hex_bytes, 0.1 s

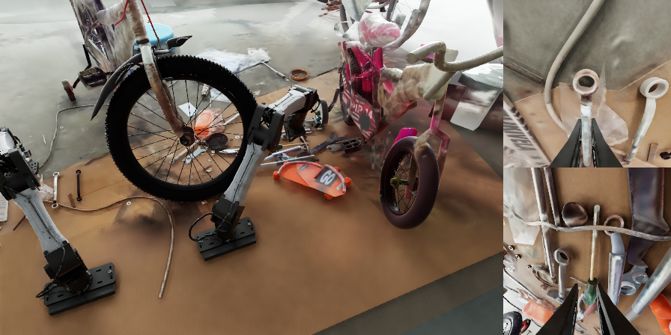R 163 926 1054, -14 97 22, 26 25 -93, 27. L -831 974 827, 0 100 0, 94 0 33, 14. Camera 989, 0 73 69, 100 0 0

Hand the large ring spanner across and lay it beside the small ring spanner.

80080080080180A808B9C800800800800800800FFF
